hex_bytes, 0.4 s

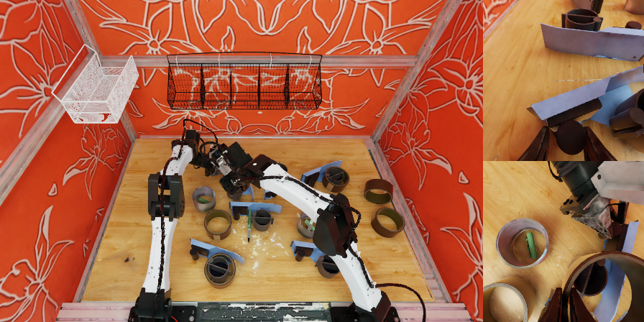R -50 765 533, -39 83 39, 68 -3 74, 9. L -58 848 667, 84 53 8, 10 0 -100, 34. Camera 894, 0 77 64, 100 0 0

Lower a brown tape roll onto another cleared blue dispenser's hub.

7F980380981D8007FEFFF800800800800800800FFF
